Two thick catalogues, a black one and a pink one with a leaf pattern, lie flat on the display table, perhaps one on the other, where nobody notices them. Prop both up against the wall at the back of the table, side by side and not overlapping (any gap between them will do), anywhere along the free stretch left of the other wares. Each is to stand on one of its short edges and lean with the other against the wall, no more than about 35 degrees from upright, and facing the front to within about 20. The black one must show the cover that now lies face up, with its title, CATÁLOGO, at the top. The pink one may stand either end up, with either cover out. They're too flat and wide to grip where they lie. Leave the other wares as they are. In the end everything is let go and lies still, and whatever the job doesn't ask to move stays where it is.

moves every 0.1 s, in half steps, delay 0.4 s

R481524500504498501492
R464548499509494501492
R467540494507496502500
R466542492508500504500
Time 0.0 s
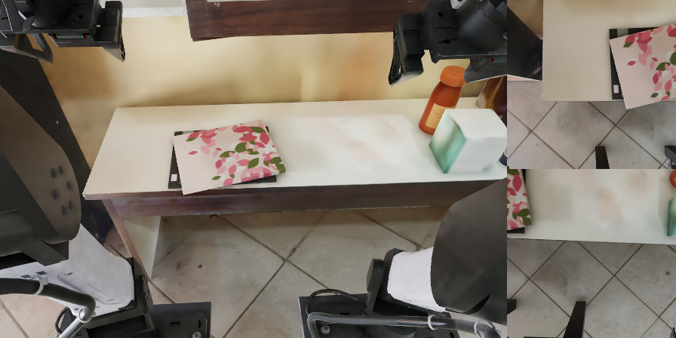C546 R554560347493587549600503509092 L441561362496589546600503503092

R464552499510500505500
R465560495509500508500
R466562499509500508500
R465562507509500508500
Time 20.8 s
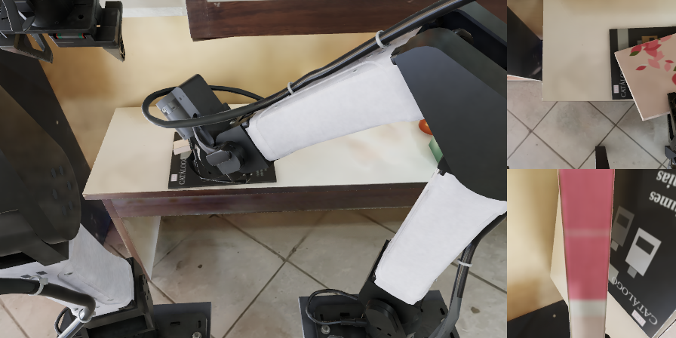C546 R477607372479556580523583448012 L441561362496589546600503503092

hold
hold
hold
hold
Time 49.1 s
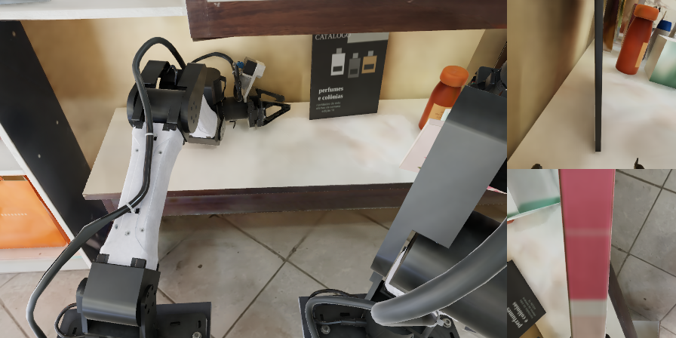C546 R577585346516590540469543415012 L520625427599501517517477404052

L422456475509486508500
L424452468509482510500
L432450465514480512500
L440452457516478516500
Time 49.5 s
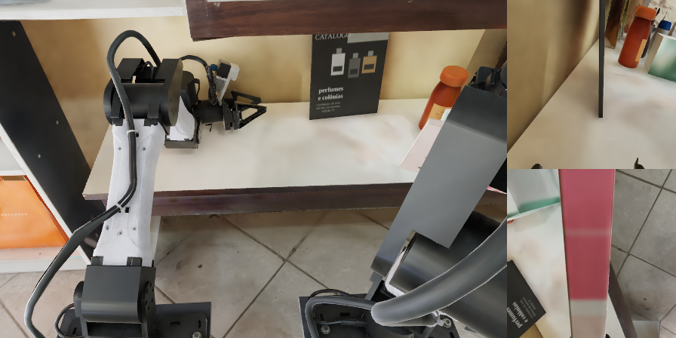C546 R577585346516590540469543415012 L503625425597502522522476406052

L443454449515474520500
L447452448518474522500
L447454448521476525500
L448464443517476526500
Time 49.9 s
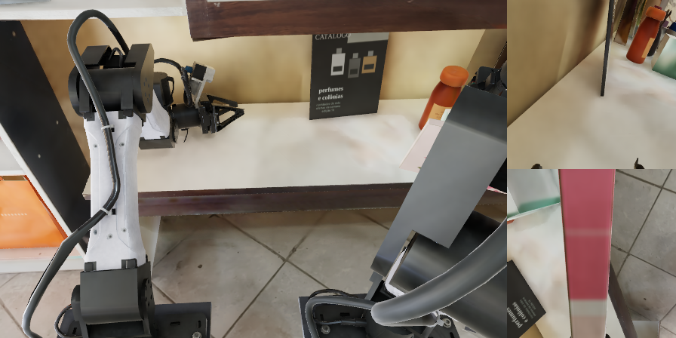C546 R577585346516590540469543415012 L490624418594509532533469411052

L450468436515476527500
L448470437514476529500
L444470438512474530500
L443470441512476530500
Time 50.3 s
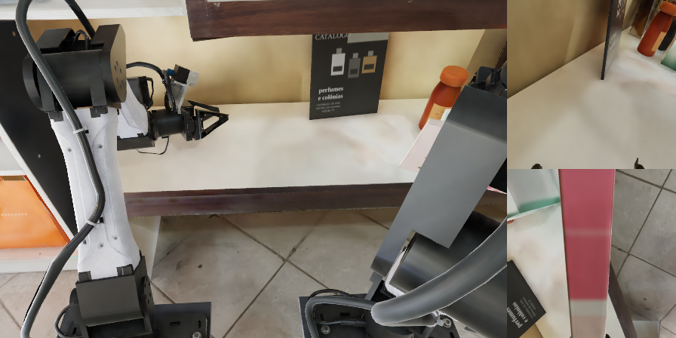C546 R577585346516590540469543415012 L481621408588518543547470417052

L439472442511474528500
L437474443509474529500
L437478443507474527500
L438478440505476530500
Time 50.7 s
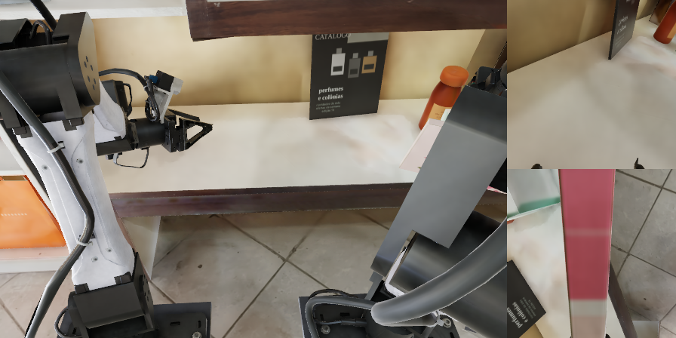C546 R577585346516590540469543415012 L472618398579529554561474425052

L438480440505476530500
L441480441505476530500
L445484436503476528500
L451490434500478527500
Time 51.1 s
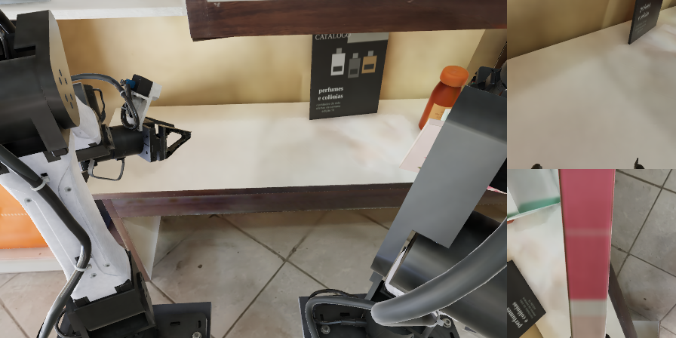C546 R577585346516590540469543415012 L462616389568537563573478435052

L457492438500482527500
L467496452502488525500
L474498460503490522500
L480500464502492518500
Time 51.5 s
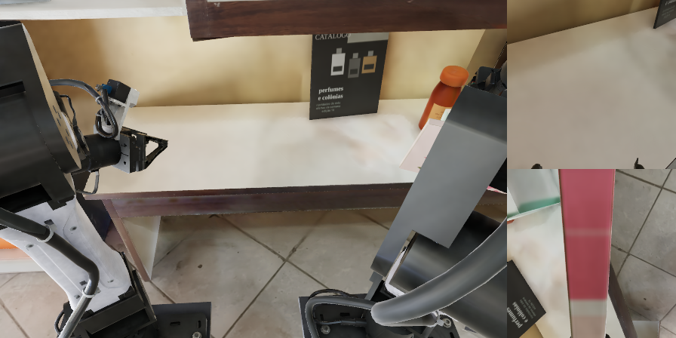C546 R577585346516590540469543415012 L451613379553546571584485447052

L484500465503492516500
L486500471502494514500
L491500473502496512500
L494502477501496510500
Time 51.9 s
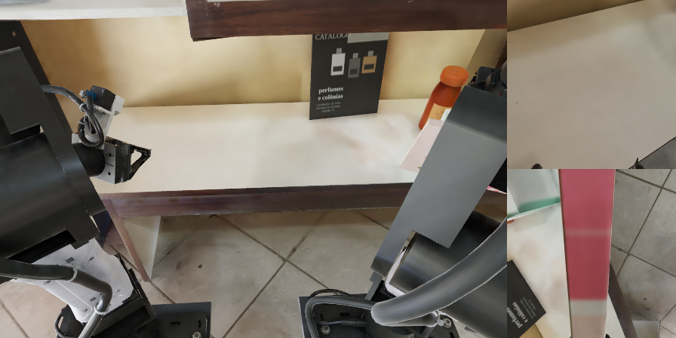C546 R577585346516590540469543415012 L444612371541552575590492456052

L495502478501496510500
L497502478501496508500
L497502478501498508500
L501502483501500508500
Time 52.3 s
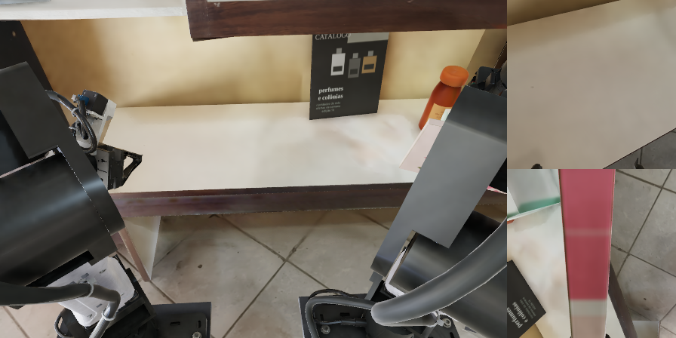C546 R577585346516590540469543415012 L441611368535554577592496460052

L503502489502500508500
L505502490502502506500
L506502492
L506504492
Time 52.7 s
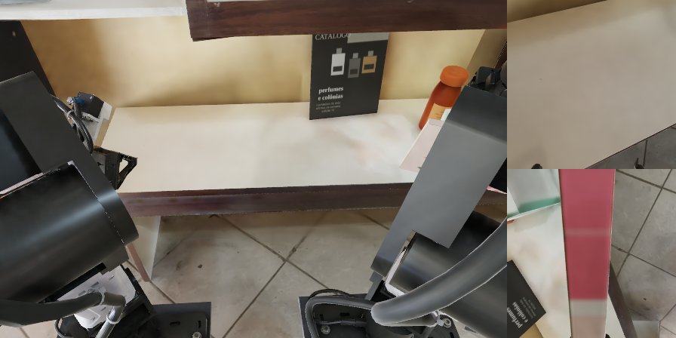C546 R577585346516590540469543415012 L439611366533555577593497463052

L506502492
L506502494
L503502497
L503502497
